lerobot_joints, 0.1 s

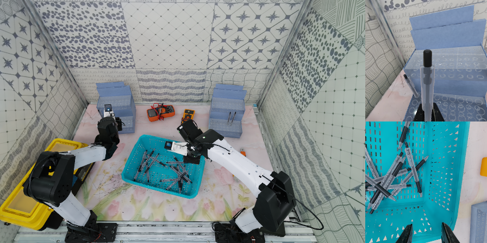R joints 39 86 75 -56 6 -44, 282 -99 171, 35 16 -92, 93 -18 32, 32. L joints -12 97 49 37 -34 7, 481 303 189, 91 38 -19, 34 -92 -21, 9. Camera -115 -67 888, 63 0 -78, 0 -100 1
{"right_j1.pos": 39.5, "right_j2.pos": 85.7, "right_j3.pos": 74.9, "right_j4.pos": -56.2, "right_j5.pos": 5.8, "right_j6.pos": -43.7, "right_grip.pos": 35, "left_j1.pos": -11.9, "left_j2.pos": 96.9, "left_j3.pos": 49.2, "left_j4.pos": 36.6, "left_j5.pos": -33.8, "left_j6.pos": 6.6, "left_grip.pos": 9}

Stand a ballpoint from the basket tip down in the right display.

{"right_j1.pos": 45.0, "right_j2.pos": 91.5, "right_j3.pos": 81.7, "right_j4.pos": -68.0, "right_j5.pos": 7.0, "right_j6.pos": -42.5, "right_grip.pos": 35, "left_j1.pos": -8.8, "left_j2.pos": 103.4, "left_j3.pos": 49.9, "left_j4.pos": 54.2, "left_j5.pos": -35.5, "left_j6.pos": 6.2, "left_grip.pos": 0}
